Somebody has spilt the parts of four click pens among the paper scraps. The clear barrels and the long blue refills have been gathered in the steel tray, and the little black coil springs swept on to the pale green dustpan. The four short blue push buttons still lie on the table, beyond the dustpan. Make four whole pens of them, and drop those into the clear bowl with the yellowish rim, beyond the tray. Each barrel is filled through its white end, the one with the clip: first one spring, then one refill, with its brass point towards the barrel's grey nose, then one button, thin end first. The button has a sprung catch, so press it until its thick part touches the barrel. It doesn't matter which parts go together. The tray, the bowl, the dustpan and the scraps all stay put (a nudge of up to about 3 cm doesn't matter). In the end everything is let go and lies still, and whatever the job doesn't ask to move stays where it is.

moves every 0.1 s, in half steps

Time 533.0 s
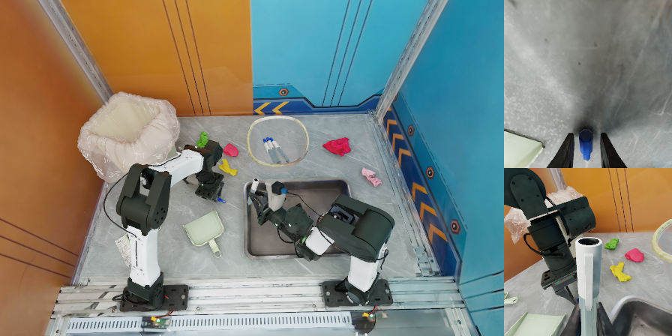C557 R495691354430502571568530567014 L461725365513599493540501592025

hold
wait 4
L500504500500500500475
L499504498500500500475
L502504499500500500490
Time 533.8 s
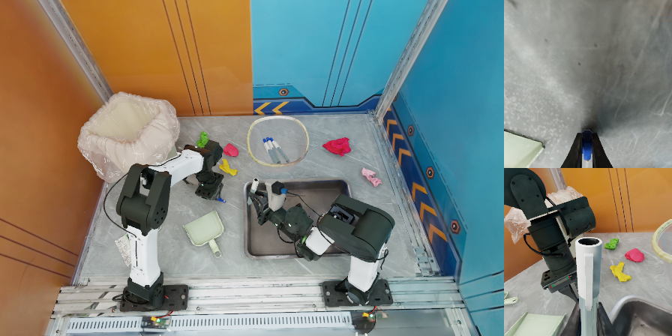C557 R495691354430502571568530567014 L461725365513599494540501592010

L500504500500500500491
L500504500500500500491
L500504500
L502504499
L500504500
L499504498
L501504497
L501504497
L501504497
L501504497
L501504497
L501504497
L503476501502504499491
R500502500 L507448503506508498491
L518430512517520496491
L529412521527530493491
L540400533539538490491
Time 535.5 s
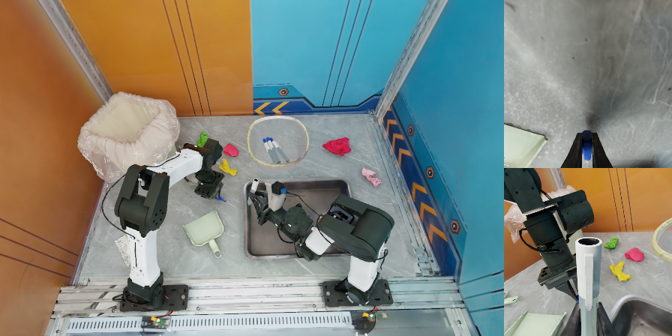C557 R495692354430502571568530567014 L462721365513599496546497589010

L547396536544542489491
L549400539546544490491
L546404539548544492491
L546404539550544492491
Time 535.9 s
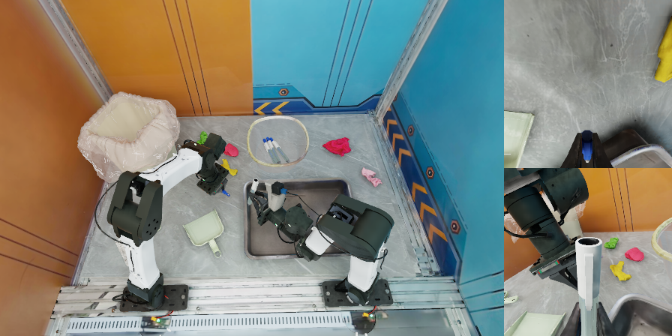C557 R495692354430503571568530567014 L468712368518598508562482577011

L547400536553544493491
L547400533553544493491
L545404527553544495491
L544406525551544496491
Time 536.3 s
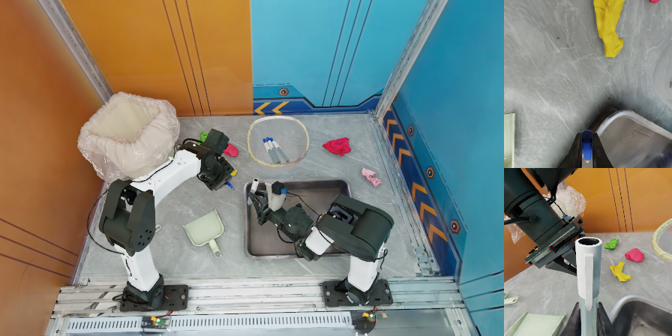C557 R495691354430502571568530567014 L474703371524595522575468558011

L545404523552544498491
L546402521554544497491
L545398520557544497491
L546396517557544497491
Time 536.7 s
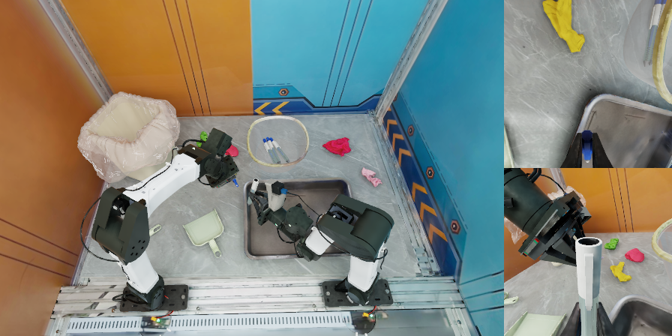C557 R495691354430502571568530567014 L479695371530590532585460535011

L546394517559544498491
L547394516559542498491
L548394513560542500491
L547392512560542500491
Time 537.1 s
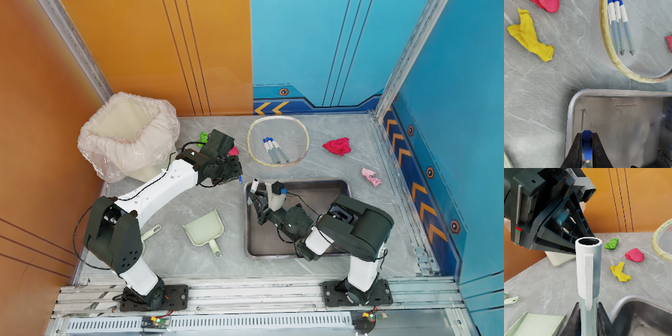C557 R495691354430502571568530567014 L485688370536584541590457508011

L546390510560542500491
L545390505563540500491
L546390503563540500491
L546390500563540500491
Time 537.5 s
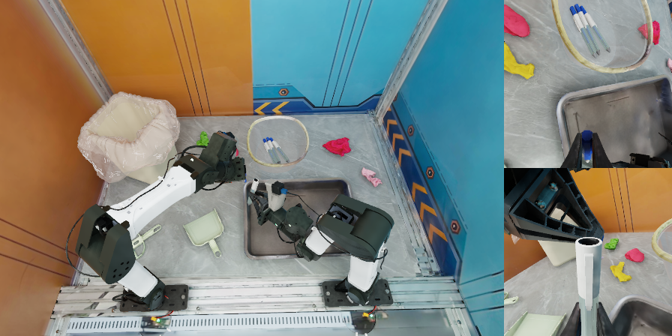C557 R495691354430502571568530567014 L490681368543577548590461482011

L544388501565538499491
L543390499566538501491
L543390495566536501491
L544390494568536500491
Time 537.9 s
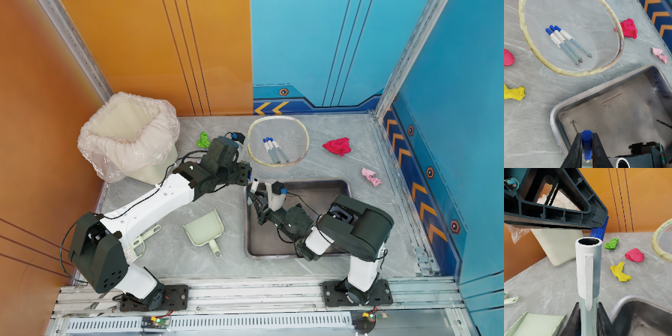C557 R495691354430502571568530567014 L495676366549569553586471458011

L543390492568536500491
L541392489569536501491
L539392490566534501491
L531400496555524496491
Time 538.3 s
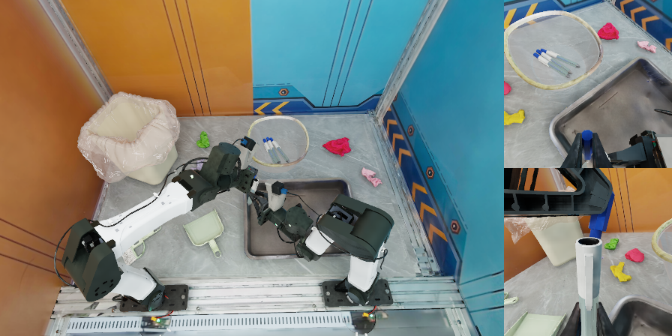C557 R495691354430502571568530567014 L499672363555561557578487439011

L524412496550518492491
L522424492545516491491
L522430490542516490491
L520430494535512488491
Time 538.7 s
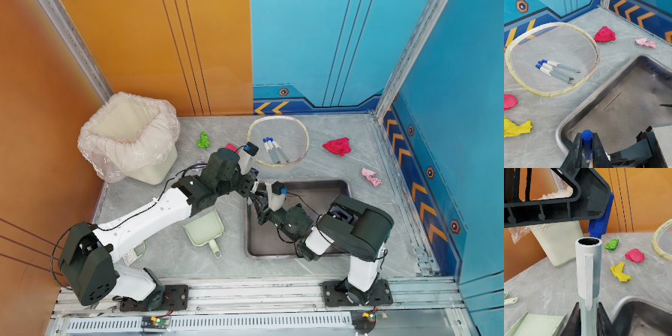C557 R495691354430502571568530567014 L500672361556557560574497433011

L518432495530510484491
L518434495525506483491
L515438494522506482491
L515440494520506484491
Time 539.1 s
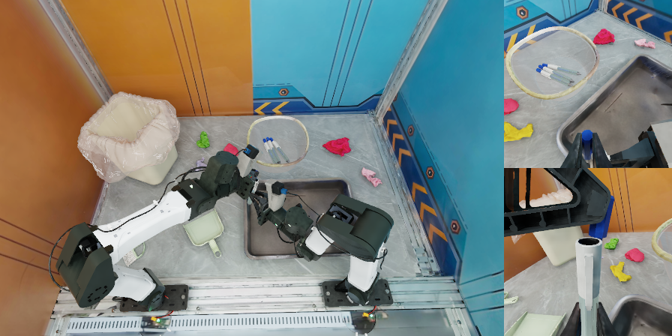C557 R495692354430502571568530567014 L500673361557555561573499432011

L515440494519506485491
L515438494519506485491
L515438494517506486491
L515438494517506486491
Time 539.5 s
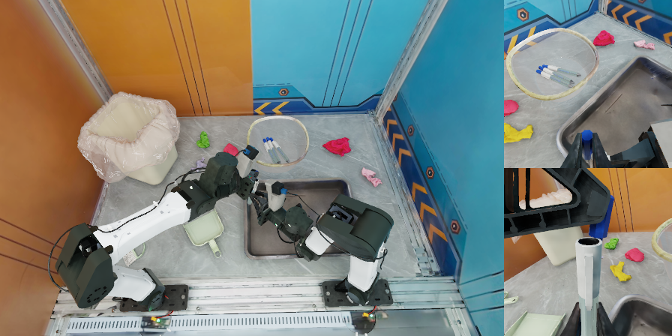C557 R495692354430502571568530567014 L500673361557554562573500432011

L515438494517506486491
L514440495517504486491
L515448497513504486491
L515464497508504490491
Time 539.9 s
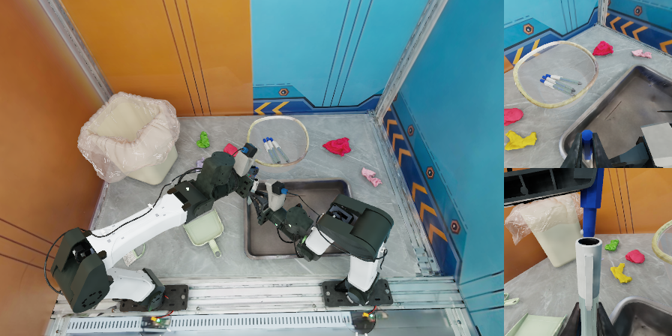C557 R495691354430501571568530567014 L500667361560548564572501431011

R500504500 L515482497504504492491
L505494504
L494498512
L491504511
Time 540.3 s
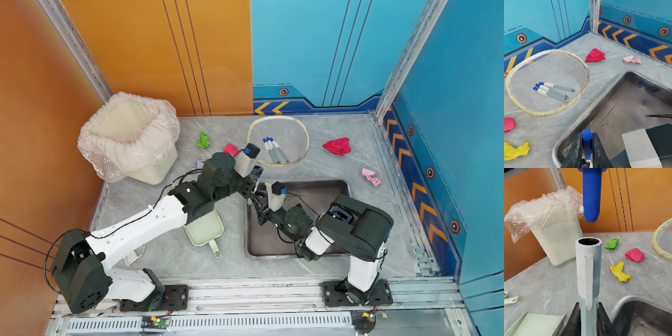C557 R495692354430502571568530567014 L503665359564545563570500429011

L493506507
L493504507
L493504507
L495504506
L495504506
L496504505
